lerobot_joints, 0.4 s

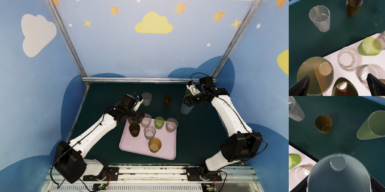R joints 5 92 91 -59 -8 -16, 392 -252 222, 47 17 -86, 37 -93 2, 82. L joints -33 79 67 -39 2 1, 313 100 190, 51 -37 -78, -57 -82 1, 97. Camera -115 65 879, 64 -1 -77, 0 -100 2
{"right_j1.pos": 4.6, "right_j2.pos": 92.1, "right_j3.pos": 90.7, "right_j4.pos": -58.8, "right_j5.pos": -7.7, "right_j6.pos": -15.6, "right_grip.pos": 84, "left_j1.pos": -32.7, "left_j2.pos": 78.8, "left_j3.pos": 67.0, "left_j4.pos": -38.6, "left_j5.pos": 2.5, "left_j6.pos": 1.0, "left_grip.pos": 99}

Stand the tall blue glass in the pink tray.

{"right_j1.pos": 28.8, "right_j2.pos": 80.2, "right_j3.pos": 89.3, "right_j4.pos": -68.6, "right_j5.pos": 4.7, "right_j6.pos": 8.1, "right_grip.pos": 71, "left_j1.pos": -26.8, "left_j2.pos": 108.4, "left_j3.pos": 95.6, "left_j4.pos": -37.9, "left_j5.pos": 8.1, "left_j6.pos": 9.1, "left_grip.pos": 100}
